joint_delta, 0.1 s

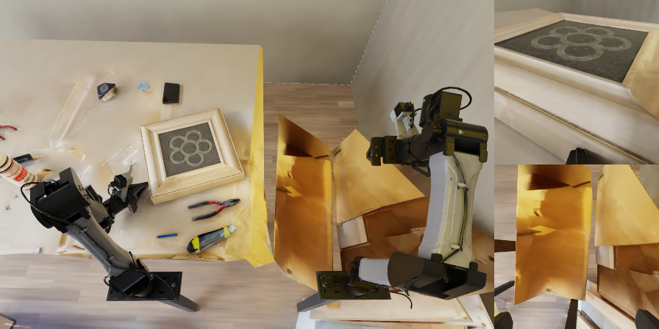R joints -14 77 99 -85 -6 -11, 275 -356 313, 44 2 -90, -2 -100 -3, 92. L joints 38 119 30 43 76 45, 326 362 34, 72 -67 -19, -68 -73 1, 0. Camera -121 16 936, 51 -1 -86, -1 -100 1

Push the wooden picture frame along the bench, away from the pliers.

L503498486540495475500
